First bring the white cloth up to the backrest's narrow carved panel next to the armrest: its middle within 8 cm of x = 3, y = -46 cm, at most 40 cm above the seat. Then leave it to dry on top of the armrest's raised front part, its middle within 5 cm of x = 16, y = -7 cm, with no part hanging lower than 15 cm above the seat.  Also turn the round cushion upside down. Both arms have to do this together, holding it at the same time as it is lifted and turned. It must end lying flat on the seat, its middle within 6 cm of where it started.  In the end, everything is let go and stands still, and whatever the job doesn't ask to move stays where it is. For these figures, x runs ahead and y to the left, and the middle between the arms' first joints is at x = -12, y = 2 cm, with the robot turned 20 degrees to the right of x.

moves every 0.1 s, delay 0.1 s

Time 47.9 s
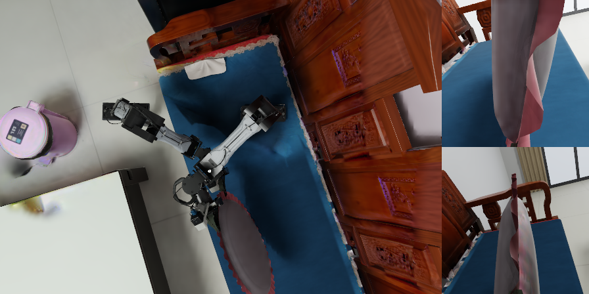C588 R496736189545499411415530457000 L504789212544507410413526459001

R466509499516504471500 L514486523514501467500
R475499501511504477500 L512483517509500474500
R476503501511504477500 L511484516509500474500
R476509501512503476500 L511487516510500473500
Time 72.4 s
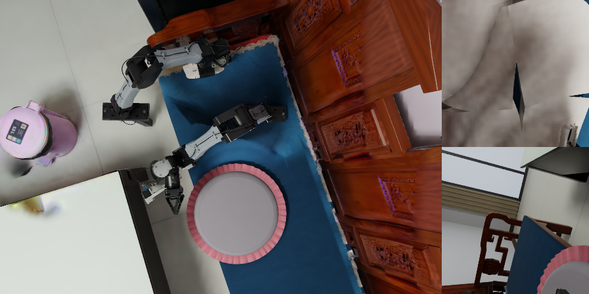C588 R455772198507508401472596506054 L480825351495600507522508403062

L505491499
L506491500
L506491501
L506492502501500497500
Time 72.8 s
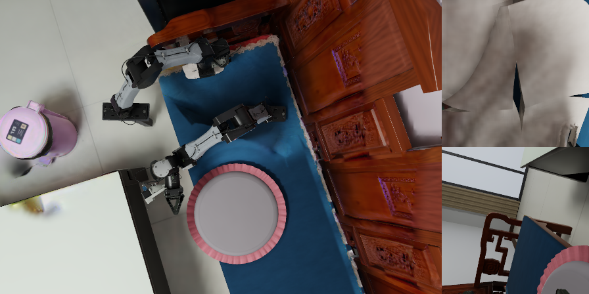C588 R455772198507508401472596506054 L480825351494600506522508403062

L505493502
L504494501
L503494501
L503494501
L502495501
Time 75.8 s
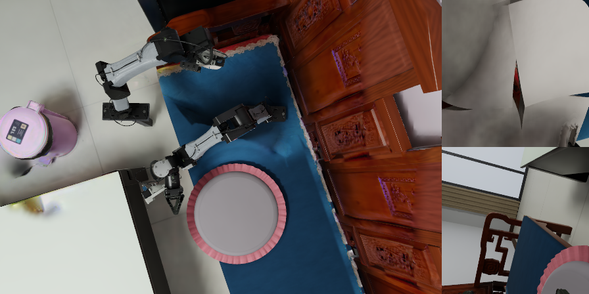C588 R455772198507508401472596506054 L479755343527593527474534410062

L481483548512516505500
L485497546510515508500
L493505530506512508500
L497514527503511508500
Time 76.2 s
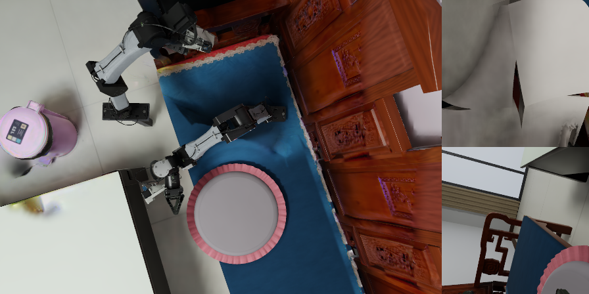C588 R455772198507508401472596506054 L472745357532588536464546419062

L499519529501510508500
L498525533499510509500
L499529531498510510500
L502529526497511509500
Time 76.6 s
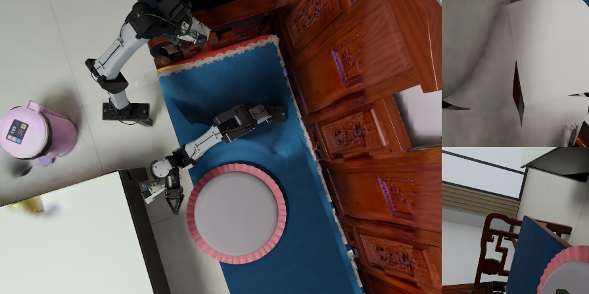C588 R455772198507508401472596506054 L468747365530589536456546423062

L503528522497511508500
L503527518496510507500
L504527516496509506500
L504524512496507505500
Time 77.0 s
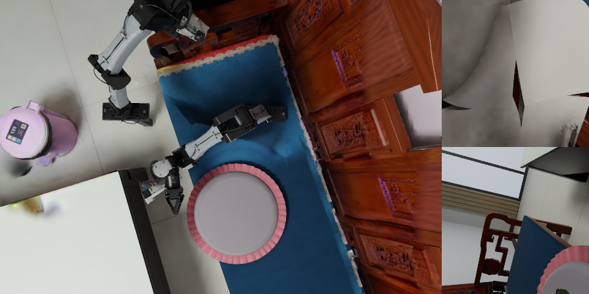C588 R455772198507508401472596506054 L467751371527591532447542426062

L504525510496506505500
L503527509495506506500
L503529509494505506500
L502530509494505507500
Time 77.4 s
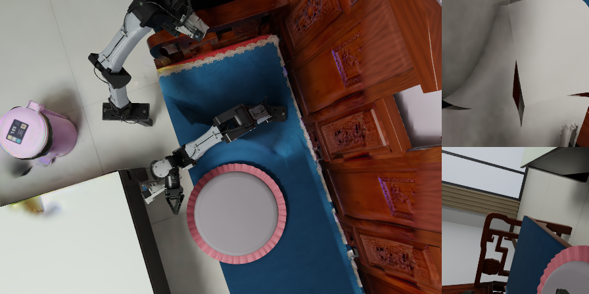C588 R455772198507508401472596506054 L467752373529591531443542430062

L502532509493505507500
L502530508494504507500
L502530507494504506500
L501530506494504506500
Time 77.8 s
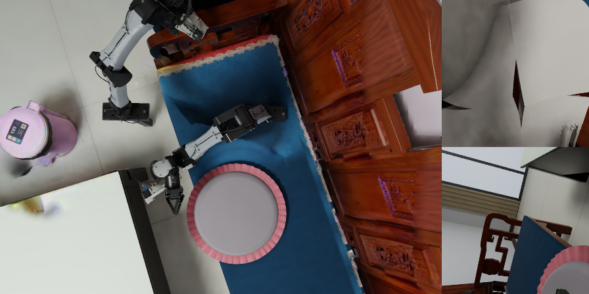C588 R455772198507508401472596506054 L467754374528592529439540431062

L501527506494503506500
L502524506494502505500
L503522505495501504500
L502521505495501504500
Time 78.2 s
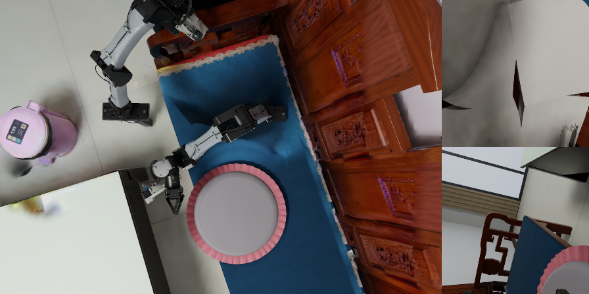C588 R455772198507508401472596506054 L467756375527593527437538432062

L502519504496501504500
L502519504496501504500
L502517504496500503500
L500513502497500503500
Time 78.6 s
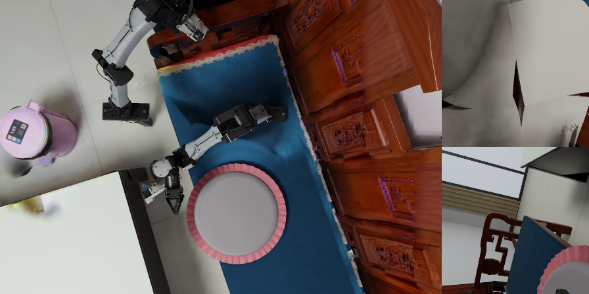C588 R455772198507508401472596506054 L467759375525593525436536432062

L500507501
L500503500
hold
hold
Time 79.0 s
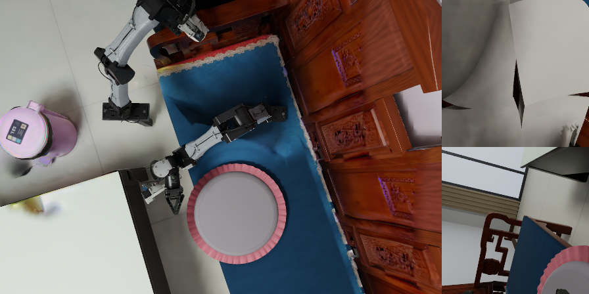C588 R455772198507508401472596506054 L467761376524594523436533431062

hold
L500500499500500500525
L500499499500500500525
L500499499500500500513
hold
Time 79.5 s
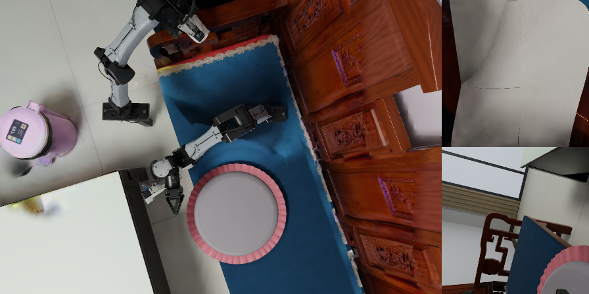C588 R455772198507508401472596506054 L467761376524594523436533431086

hold
hold
hold
hold
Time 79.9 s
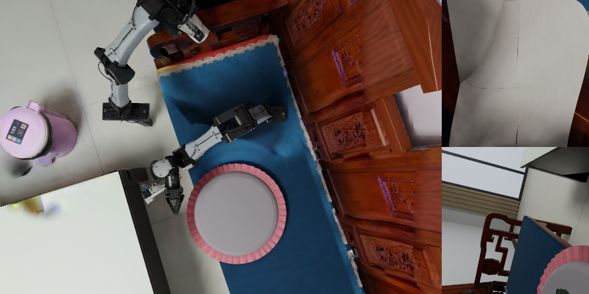C588 R455772198507508401472596506054 L467761376524594523436533431086

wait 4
L500494500501500498500
L500490500502500497500
L498479498504500495500
L496469496507500493500
L490458490509500490500
L483450484511500488500
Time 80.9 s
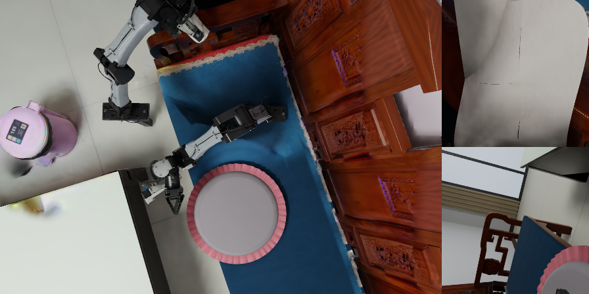C588 R455772198507508401472596506054 L467759375525594524436535431086

L476450477510500489500
L471460472507500492500
L479478481504500496500
L480488481
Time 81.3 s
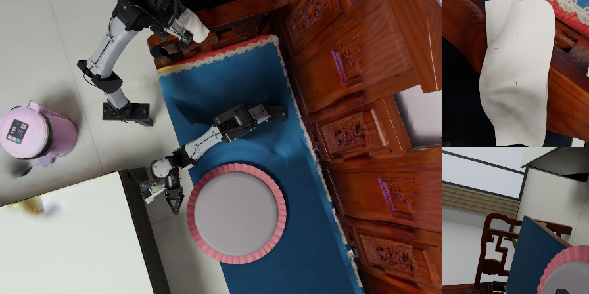C588 R455772198507508401472596506054 L460744369535587534441548436086

L480492480
L478491479500500499500
L479488480502500497500
L482490482502500498500
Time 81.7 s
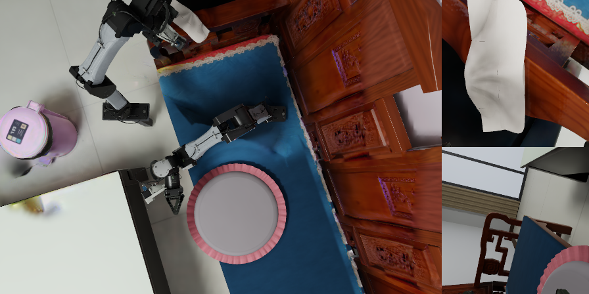C588 R455772198507508401472596506054 L455742364535588533440548436086

L485493486
L488496489
L490498490
L491498492
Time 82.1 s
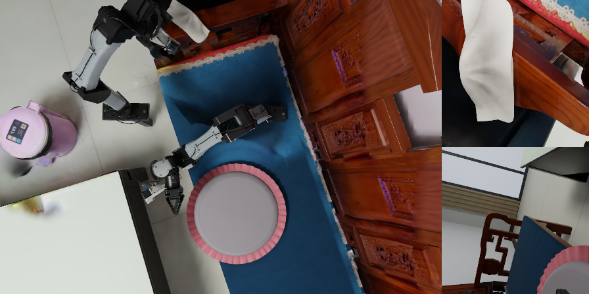C588 R455772198507508401472596506054 L451740360536587534441549436086

L491497492
L490496491
L490496490
L491496491
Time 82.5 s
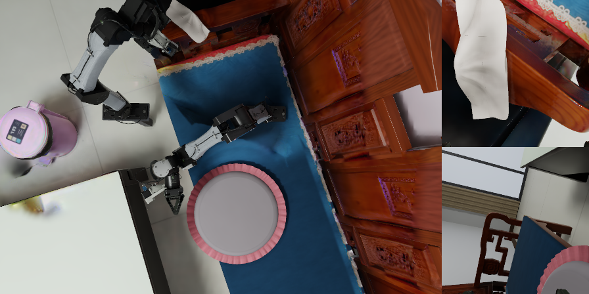C588 R455772198507508401472596506054 L449740358535587534441549436086

L493497494
L495499495
L496500496
L496499496
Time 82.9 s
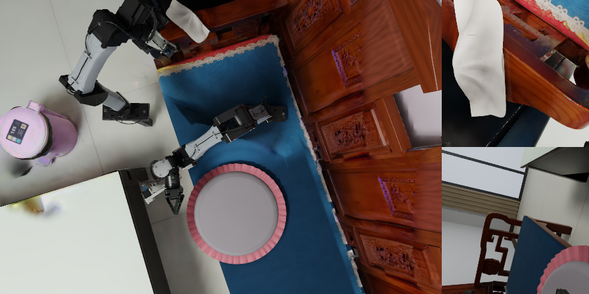C588 R455772198507508401472596506054 L448739357536587534441549436086

L496498497
L496497497
L498499499
hold
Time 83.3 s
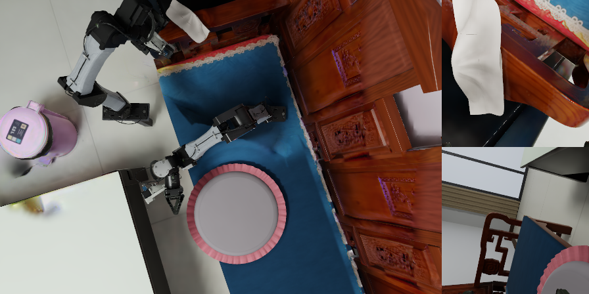C588 R455772198507508401472596506054 L447739356536587535441550436086

hold
hold
hold
hold
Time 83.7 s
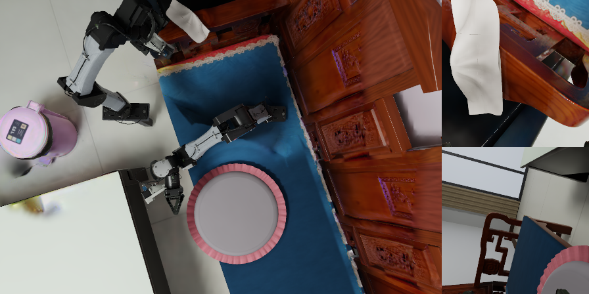C588 R455772198507508401472596506054 L447739356536587534441550436086

hold
hold
hold
hold
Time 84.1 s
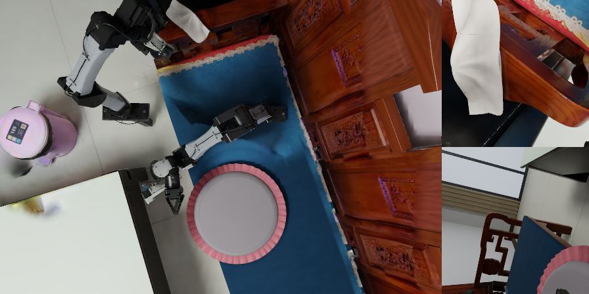C588 R455772198507508401472596506054 L447739356536587535441550436086

hold
hold
hold
hold
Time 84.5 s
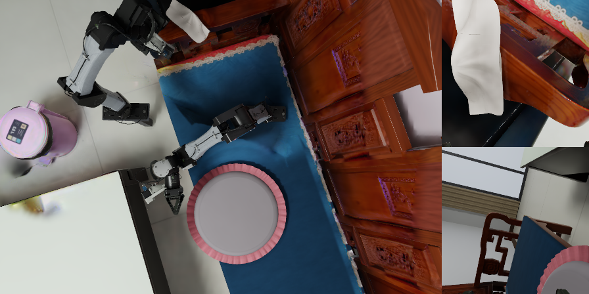C588 R455772198507508401472596506054 L447739356536587535441550436086

hold
hold
hold
hold
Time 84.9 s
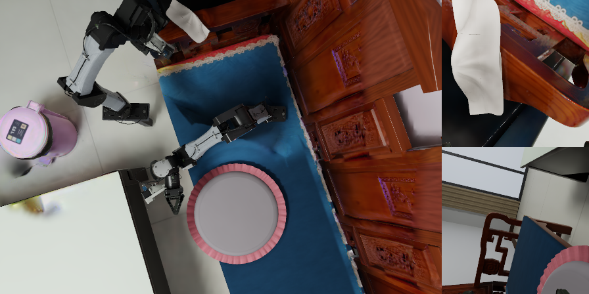C588 R455772198507508401472596506054 L447739356536587535441550436086

done
